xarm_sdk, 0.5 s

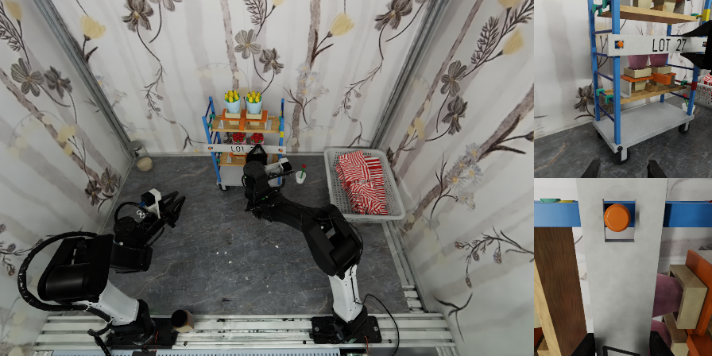R 511 -41 266, 100 -6 0, 0 0 -100, 33. L 368 232 190, 81 -57 10, -58 -82 1, 33. Camera -123 -67 891, 63 0 -77, -1 -100 0
right.set_servo_cartesian([510.7, -41.0, 266.2, -89.9, 0.1, -93.7])
right.set_gripper_position(297)
left.set_servo_cartesian([367.7, 232.3, 190.3, 6.2, -84.1, 138.6])
left.set_gripper_position(291)

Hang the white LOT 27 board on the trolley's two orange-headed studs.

right.set_servo_cartesian([510.5, -41.2, 265.9, -90.1, 0.1, -93.8])
right.set_gripper_position(656)
left.set_servo_cartesian([367.7, 232.3, 190.4, 5.4, -84.0, 139.4])
left.set_gripper_position(294)
